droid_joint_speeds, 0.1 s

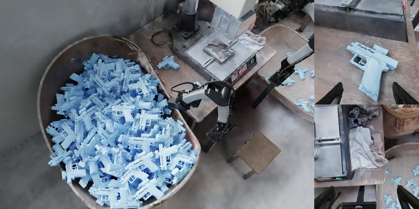R joints -14 78 97 -84 -5 -12, 273 -373 304, 44 -1 -90, -1 -100 0, 93. L joints 30 106 54 -60 57 115, 268 312 71, 23 -83 -51, -96 -28 2, 79. Camera -111 961 1319, 35 -30 -89, -65 -76 0

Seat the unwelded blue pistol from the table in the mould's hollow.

[0.00, 0.00, 0.00, 0.00, 0.00, 0.00, 0.00, -0.11, 0.15, -0.06, 0.15, -0.02, 0.04, 0.15]
